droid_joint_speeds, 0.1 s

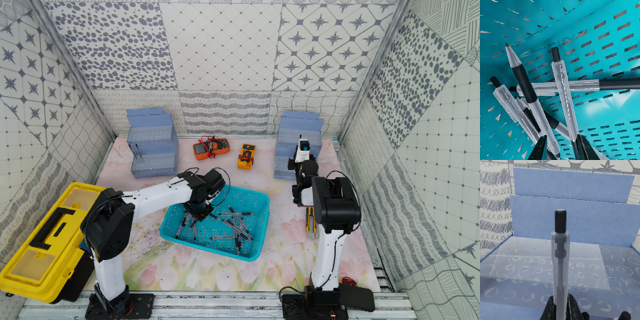R joints 0 121 54 67 1 -4, 553 -315 142, 100 -3 -1, -3 -100 6, 9. L joints -42 111 81 -57 -15 0, 302 92 58, 19 15 -97, -64 -73 -24, 27. Camera -115 -67 888, 63 0 -78, 0 -100 1

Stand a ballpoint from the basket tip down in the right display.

[0.00, 0.22, -0.01, 0.23, 0.00, 0.00, 1.00, 0.01, 0.00, -0.07, 0.09, 0.01, 0.00, 0.72]
